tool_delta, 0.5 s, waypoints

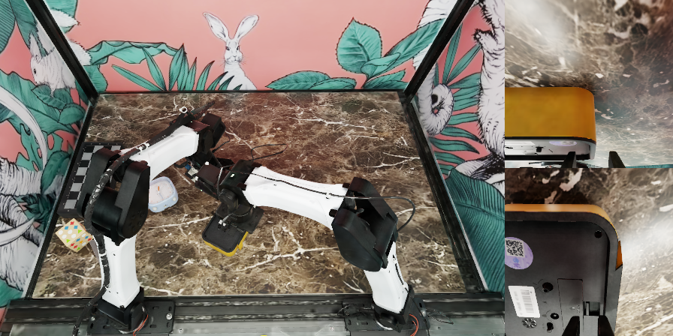R -30 773 296, -3 100 2, 88 4 -48, 13. L -61 773 388, 42 88 -22, 47 0 88, 24. Camera 836, 0 85 52, 100 0 0

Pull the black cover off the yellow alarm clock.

R496499504500499499499 L503500514501501502500
